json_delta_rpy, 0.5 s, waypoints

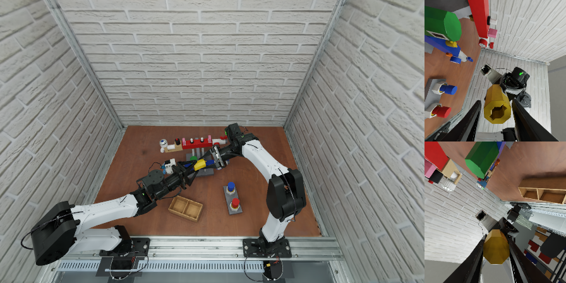R 285 -31 236, -18 90 -40, -76 -39 -52, 36. L 264 6 236, 67 -74 -8, 21 9 97, 48. Camera -140 -73 889, 64 1 -77, 1 -100 0

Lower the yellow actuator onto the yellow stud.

{"right": {"position": {"x": 0.5, "y": -0.5, "z": -0.9}, "rotation": {"roll": -0.5, "pitch": -0.3, "yaw": 0.1}, "grip": 0.00}, "left": {"position": {"x": -25.2, "y": 27.9, "z": -3.0}, "rotation": {"roll": 0.8, "pitch": 0.9, "yaw": 0.0}, "grip": 0.56}}
